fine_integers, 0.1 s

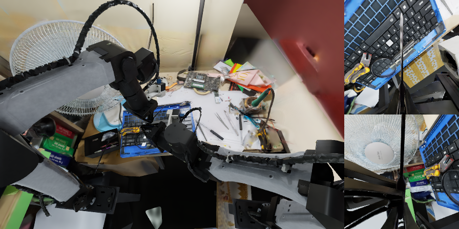R 225 116 137, 47 84 -28, -14 -25 -96, 9. L 255 102 145, -14 -22 -97, -49 -84 26, 8. Camera 27 -15 590, 50 8 -86, 9 -100 -4
22524,11574,13707,-18120,4766,-3515,889,25515,10210,14532,27913,-7540,-1177,825

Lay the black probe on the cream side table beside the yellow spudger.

22602,11498,13802,-18070,4788,-3649,424,25588,10219,14431,27921,-7540,-1148,2630
